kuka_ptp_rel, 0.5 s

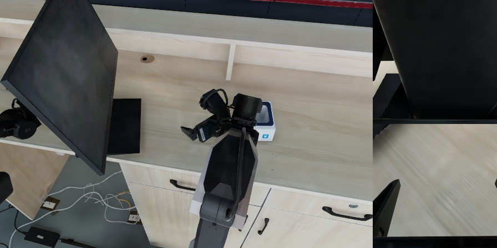R joints -18 104 -59 1 48 -35, 396 -349 83, 69 57 -45, 63 -78 -3, 105. L joints -32 136 -95 -38 -53 0, 411 -78 141, 9 -100 0, -100 -9 3, 46. Camera -124 -321 690, 64 1 -77, 0 -100 -1

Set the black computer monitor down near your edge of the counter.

R: PTP_REL {A1 -1.52, A2 -0.26, A3 -3.27, A4 5.26, A5 -3.31, A6 -0.37}
R: GRIP(106.0)
L: PTP_REL {A1 1.60, A2 -9.71, A3 14.62, A4 -11.70, A5 10.46, A6 -0.49}
L: GRIP(0.4)
